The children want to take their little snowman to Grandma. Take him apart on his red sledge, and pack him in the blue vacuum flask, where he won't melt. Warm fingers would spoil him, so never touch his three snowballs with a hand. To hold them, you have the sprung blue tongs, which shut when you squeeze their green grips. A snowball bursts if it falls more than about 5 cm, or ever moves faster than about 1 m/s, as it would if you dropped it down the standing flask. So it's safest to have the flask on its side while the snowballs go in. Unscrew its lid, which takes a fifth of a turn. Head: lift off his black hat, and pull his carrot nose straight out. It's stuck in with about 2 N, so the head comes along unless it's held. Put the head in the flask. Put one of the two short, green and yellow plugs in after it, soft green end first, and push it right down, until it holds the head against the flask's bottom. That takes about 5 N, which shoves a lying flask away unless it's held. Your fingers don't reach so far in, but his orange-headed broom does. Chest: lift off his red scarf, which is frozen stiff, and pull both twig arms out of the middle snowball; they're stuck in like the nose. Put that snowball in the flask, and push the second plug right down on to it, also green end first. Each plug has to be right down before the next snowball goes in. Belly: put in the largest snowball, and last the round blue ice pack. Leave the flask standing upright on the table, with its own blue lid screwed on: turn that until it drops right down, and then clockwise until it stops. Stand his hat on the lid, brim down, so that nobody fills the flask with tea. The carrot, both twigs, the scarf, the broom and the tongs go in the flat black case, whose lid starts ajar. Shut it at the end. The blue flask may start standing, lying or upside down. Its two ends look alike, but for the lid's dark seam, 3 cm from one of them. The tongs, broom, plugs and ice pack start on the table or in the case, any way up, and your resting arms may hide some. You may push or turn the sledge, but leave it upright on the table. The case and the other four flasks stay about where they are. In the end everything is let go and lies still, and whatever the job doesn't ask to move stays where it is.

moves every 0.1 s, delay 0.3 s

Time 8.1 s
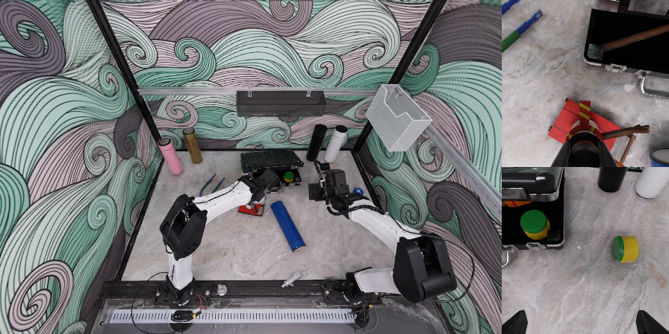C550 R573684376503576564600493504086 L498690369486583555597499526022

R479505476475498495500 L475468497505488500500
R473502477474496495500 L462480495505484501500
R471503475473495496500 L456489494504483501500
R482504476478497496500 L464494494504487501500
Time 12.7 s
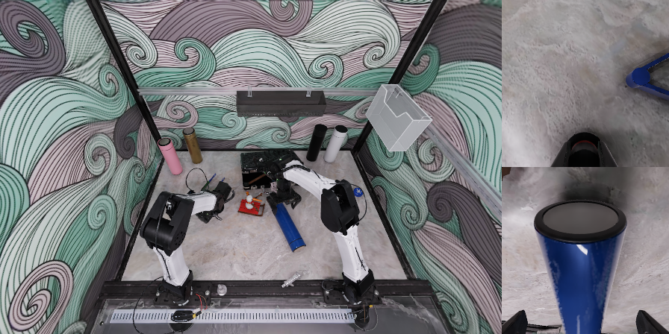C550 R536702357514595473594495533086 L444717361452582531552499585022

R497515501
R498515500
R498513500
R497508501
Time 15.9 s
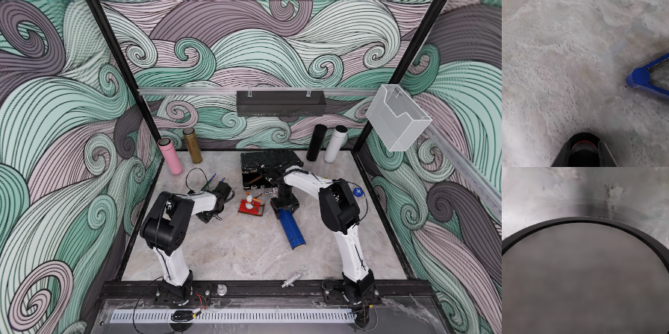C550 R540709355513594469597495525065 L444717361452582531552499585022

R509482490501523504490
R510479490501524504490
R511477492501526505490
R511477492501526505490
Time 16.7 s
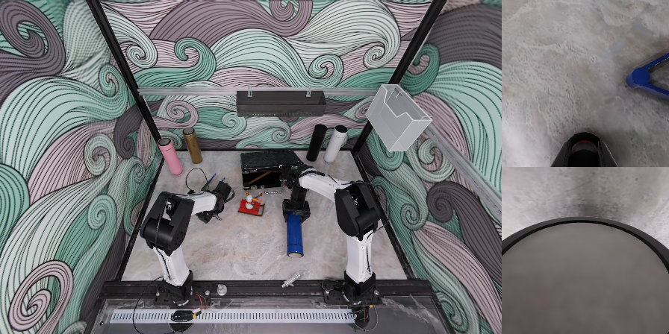C550 R549708346498593463598495483065 L444717361452582531552499585022

R509481492501526505490
R509481492501526505490
R509481492500526505490
R509482492500526506490
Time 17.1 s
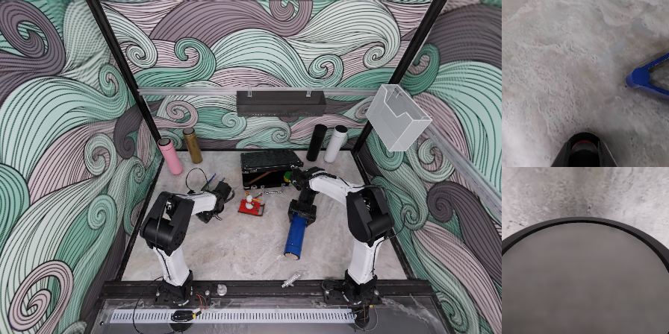C550 R553706343489592463592495460065 L444717361452582531552499585022

R509482492501526506490
R509482491501526506490
R508482492501526505490
R508483493501526505490
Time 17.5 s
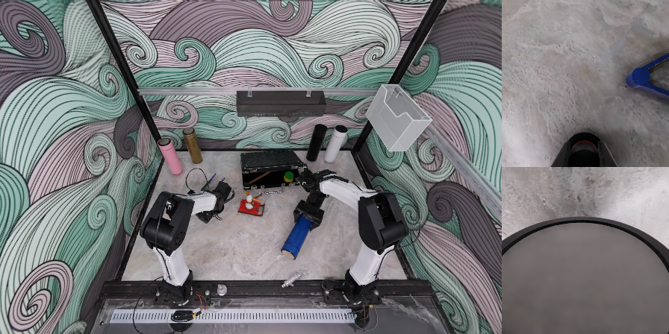C550 R558704339480592466580495440065 L444717361452582531552499585022

R508484493501526505490
R508484492501526506490
R508484493501526506490
R508484493501526506490
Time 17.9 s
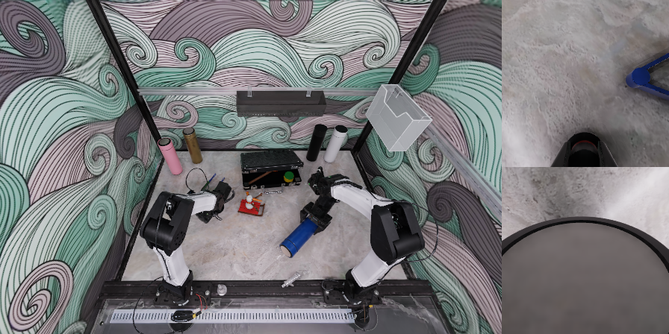C550 R562702336472591471563494423065 L444717361452582531552499585022

R508485494501526506490
R508485494501526506490
R508485494501525506490
R507486494501523505490
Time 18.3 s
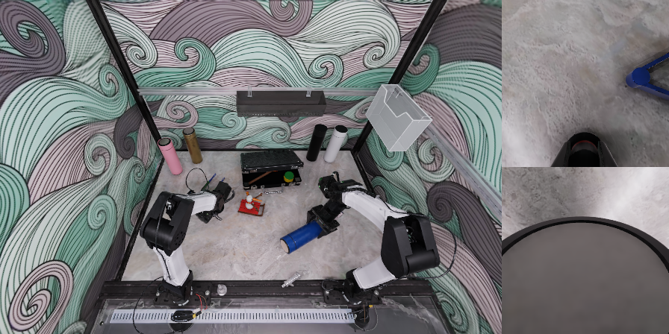C550 R566700332465591477543494410065 L444717361452582531552499585022

R504487496501518505490
R502488497501516505490
R502489497502515505490
R503489496502515505490
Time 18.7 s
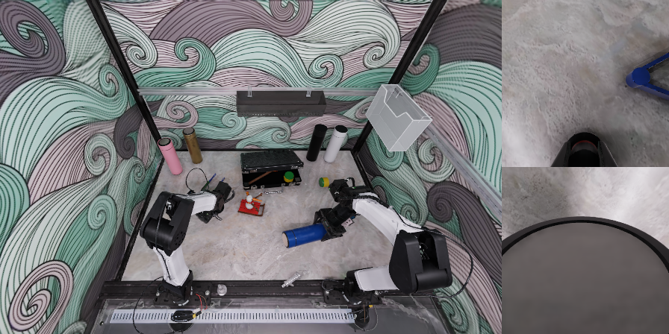C550 R570698329460591485522493403065 L444717361452582531552499585022

R502489498502512505490
R501489499502512505490
R501490497502512505490
R500490497502509505490
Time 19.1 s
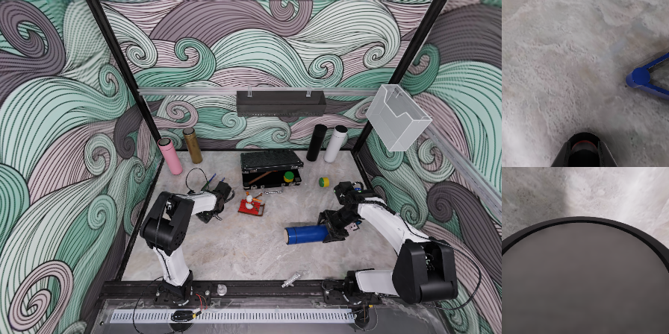C550 R572697328458590489510493401065 L444717361452582531552499585022

R499490499503506505490
R497491501503504504490
R497492501503503504490
R496492500503503504490
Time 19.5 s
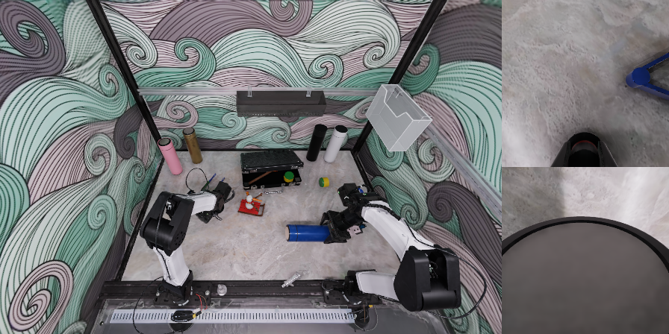C550 R573697327457590492502493400065 L444717361452582531552499585022

R497492501503502504490
R497493501503502504490
R498496501501501503490
R498498500
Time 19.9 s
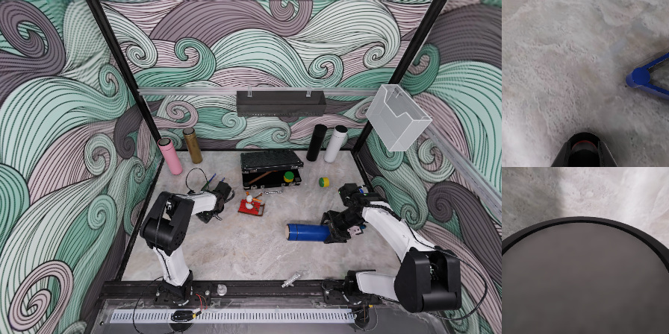C550 R572696327456590494501494400065 L444717361452582531552499585022

hold
hold
hold
hold
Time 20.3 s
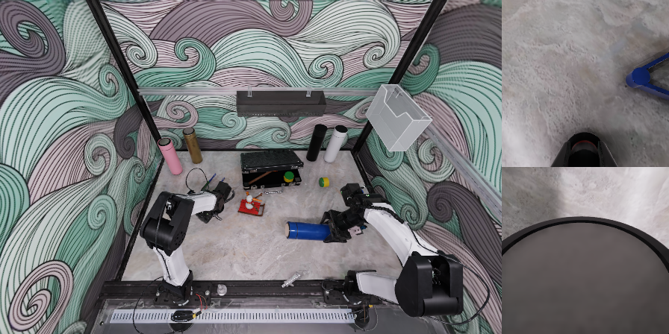C550 R572695327453588496500495400065 L444717361452582531552499585022

L500500500500500500540
L500500500500500500540
L500500500500500500540
L500500500500500500528
